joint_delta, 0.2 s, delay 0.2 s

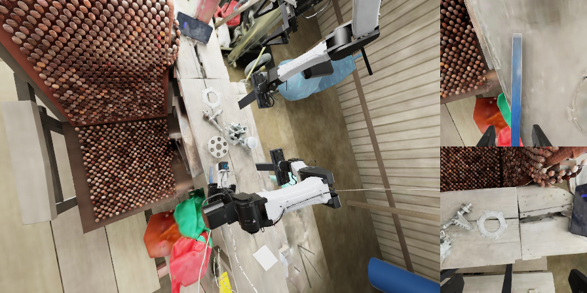R joints -13 76 98 -84 -6 -11, 274 -276 307, 49 0 -87, -1 -100 -1, 95. L joints 0 136 117 -75 11 105, 445 198 41, -6 -20 -98, -97 25 1, 35. Camera 653 65 589, -45 -4 -89, -87 23 43

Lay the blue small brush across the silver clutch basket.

L498488446543500499499
